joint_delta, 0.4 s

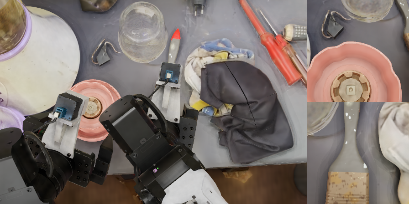R joints 31 92 45 -16 28 41, 333 -36 47, 58 -20 -79, -31 -95 2, 59. L joints 10 71 32 -11 30 28, 313 106 93, 63 -40 -67, -51 -86 4, 95. Camera 193 9 824, 19 -3 -98, -14 -99 0

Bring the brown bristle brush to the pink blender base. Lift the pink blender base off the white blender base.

R480532507559474472499 L466563485619459457500
